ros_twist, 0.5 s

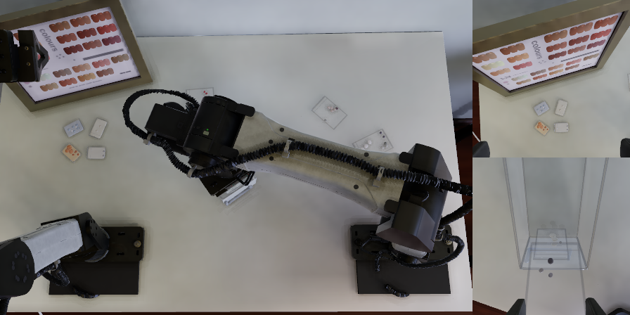R 122 26 144, -5 -4 -100, 56 -83 1, 43. L 278 350 296, 44 -3 -90, -3 -100 1, 93. Camera 2 0 851, 20 2 -98, -1 -100 -3

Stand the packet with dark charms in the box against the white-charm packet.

right_twist: {linear: {x: -0.002, y: -0.003, z: -0.092}, angular: {x: -0.16, y: 0.23, z: -0.02}}
right_gripper: {position: 0.035}
left_twist: {linear: {x: 0.000, y: 0.000, z: 0.000}, angular: {x: 0.00, y: 0.00, z: 0.00}}
left_gripper: {position: 0.094}
